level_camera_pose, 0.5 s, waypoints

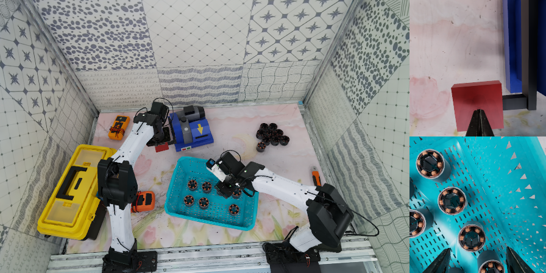R 68 904 370, -27 93 27, 63 -4 77, 63. L -210 880 563, -6 96 29, 98 1 19, 2. Camera 995, -1 83 56, 100 1 0
R517726342473593527563496577063 L447720391494596529598501519002

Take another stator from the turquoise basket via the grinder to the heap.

R516727341472593525563498577062 L447720391494596529598501520002
